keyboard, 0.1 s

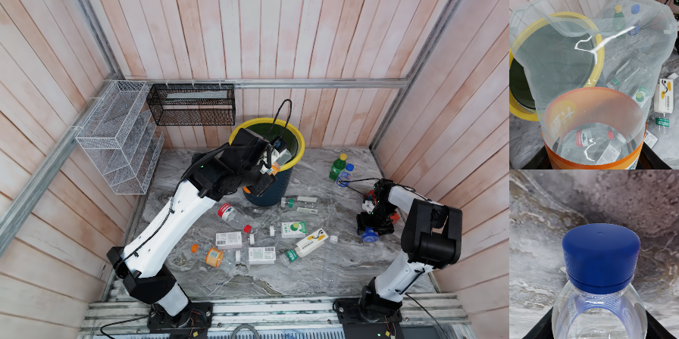R 448 863 386, -1 99 -13, 100 0 -8, 67. L 22 515 411, 39 70 60, 66 25 -71, 58. Camera 891, 0 77 63, 100 0 0

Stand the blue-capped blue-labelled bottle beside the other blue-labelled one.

R> a1 r7 s3 k1 x13 L> d3 r16 w22 i3 q1 l3 x7
